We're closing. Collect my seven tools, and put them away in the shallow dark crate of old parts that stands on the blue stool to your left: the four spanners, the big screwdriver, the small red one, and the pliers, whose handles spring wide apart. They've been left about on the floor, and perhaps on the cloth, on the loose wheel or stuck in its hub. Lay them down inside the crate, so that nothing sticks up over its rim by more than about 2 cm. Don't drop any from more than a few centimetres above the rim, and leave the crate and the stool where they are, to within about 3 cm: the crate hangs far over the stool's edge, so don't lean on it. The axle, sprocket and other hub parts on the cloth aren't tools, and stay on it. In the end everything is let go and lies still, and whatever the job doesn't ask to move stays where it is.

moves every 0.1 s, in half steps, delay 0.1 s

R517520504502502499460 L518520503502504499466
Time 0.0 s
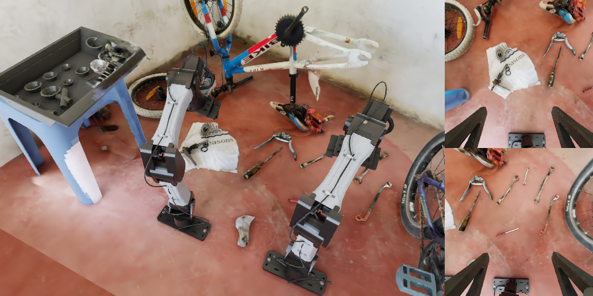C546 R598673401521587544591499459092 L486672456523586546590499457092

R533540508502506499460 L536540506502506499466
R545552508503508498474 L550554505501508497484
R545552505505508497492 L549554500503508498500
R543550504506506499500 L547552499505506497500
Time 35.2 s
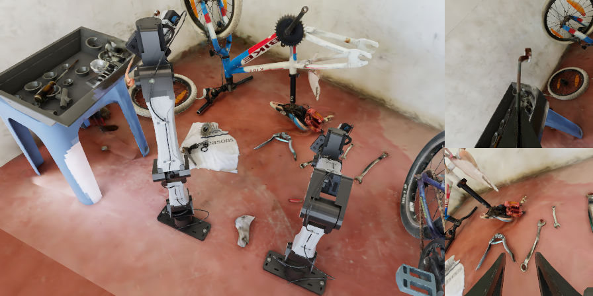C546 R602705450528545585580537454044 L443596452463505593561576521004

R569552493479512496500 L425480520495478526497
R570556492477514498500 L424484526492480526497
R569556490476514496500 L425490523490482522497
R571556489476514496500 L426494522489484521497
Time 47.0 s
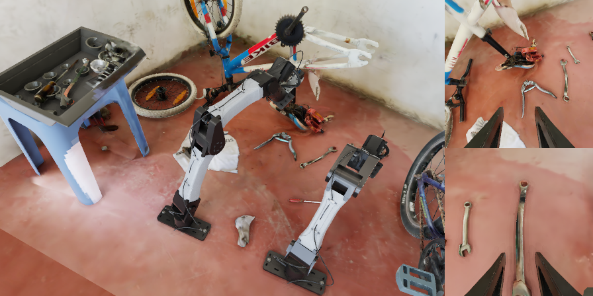C546 R654738446551573546567499426045 L564678482543569558561525425045

L570596488486502499500
L569598486484502501500
L566600485484502501500
L564600486484502501500
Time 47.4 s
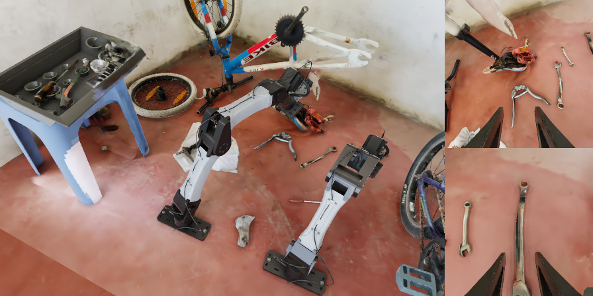C546 R654738446551573546567499426045 L575690481546570554560520423045

L562600483486504499500
L563600480486504499500
L562602478484504501500
L561606477484504501500
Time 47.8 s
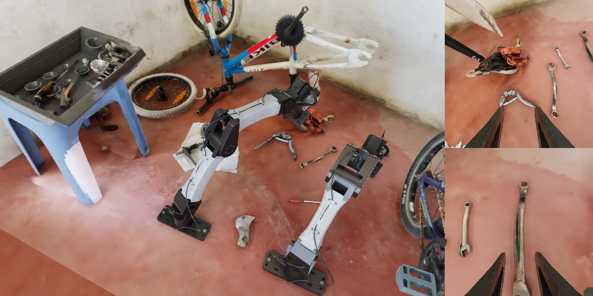C546 R654738446551573546567499426045 L583699479549571551559517421045

L561606477483504499500
L558602476485504498500
L557604474486504499500
L556606473484504501500
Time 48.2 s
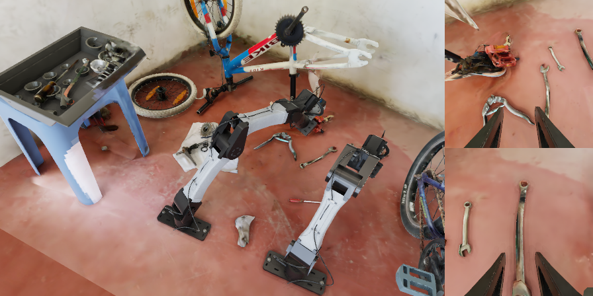C546 R654738446551573546567499426045 L593710477552571548558512419045

L555610471484504501500
L559604473485504498500
L542570481489504497500
L542558481491504496500
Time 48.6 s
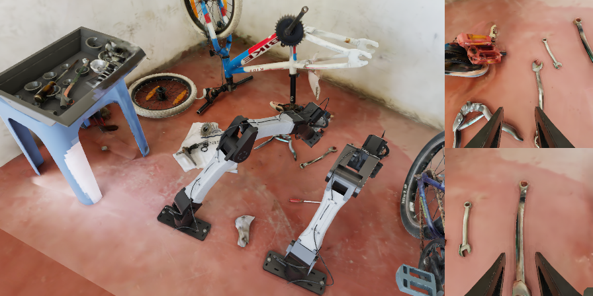C546 R654738446551573546567499426045 L600724473553574542556508418045

L544542484495504491500
L547544485495504491500
L534544483493502497500
L531542486493502497500
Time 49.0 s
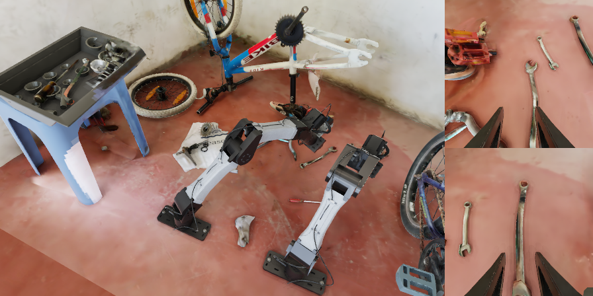C546 R654738446551573546567499426045 L605731471555573540555505416045

L530534488495502496500
L531528490494502494500
L529530489495502496500
L529530489495502496500
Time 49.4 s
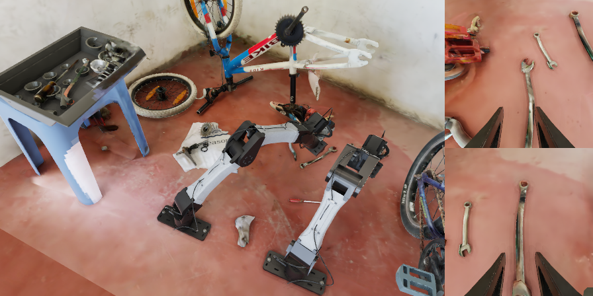C546 R654738446551573546567499426045 L607733470556573539555503416045

L528530488495502496500
L528530488495502496500
L526528489495502496500
L523524491
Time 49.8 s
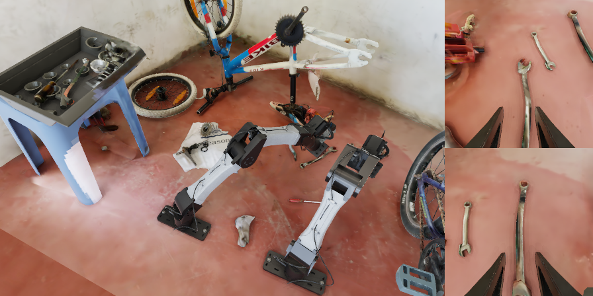C546 R654738446551573546567499426045 L609736469557572539554502416045

L519520493
L516516495
L516516495
L516516495
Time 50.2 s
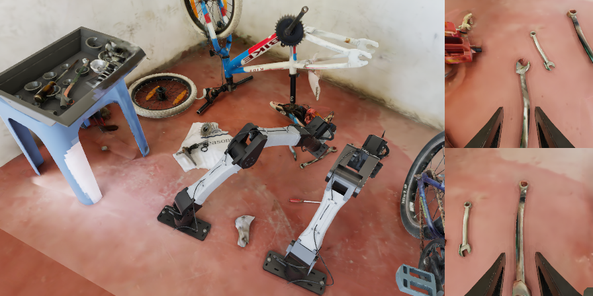C546 R654738446551573546567499426045 L610736469558572538554501416045

L516516495
L510516494
L506512494
L503504498
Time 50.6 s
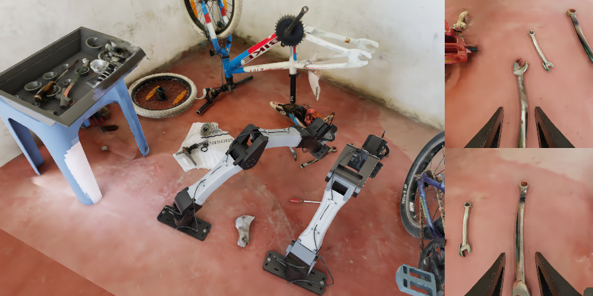C546 R654738446551573546567499426045 L611738469558572537554500416045

hold
hold
hold
hold
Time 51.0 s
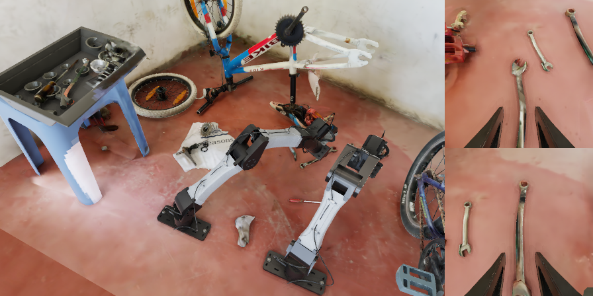C546 R654738446551573546567499426045 L612738468559572537554499416045

hold
R498512501 L503514498
R498524501 L509526495
R498526501 L507526493
R493532497 L503530493
R492534495 L501522497
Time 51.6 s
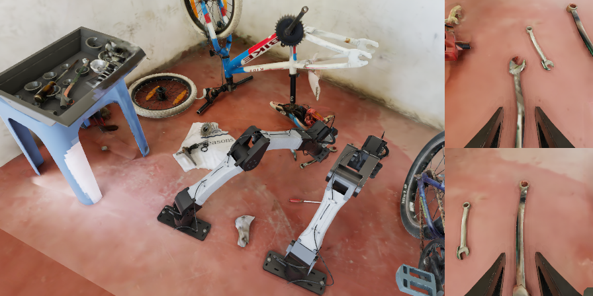C546 R654739446552572546567500426045 L613742468559572536553499415045

R491534494 L497524499
R488536491 L492526498
R487538490 L488536496497500507500
R487538490 L487542494497500507500
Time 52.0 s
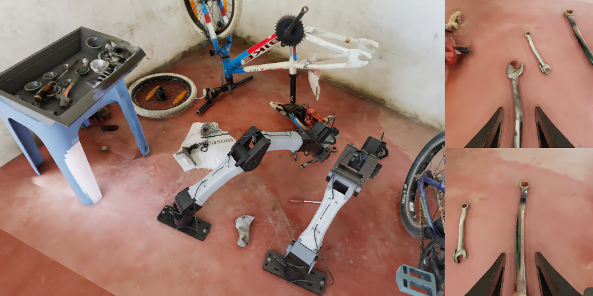C546 R655741447552571547567500426045 L614741468561570537553499415045

R487540490 L487548494497500507500
R487542490 L484552493496500509500
R487538490 L482550494496500509500
R487532490 L484544493496500509500
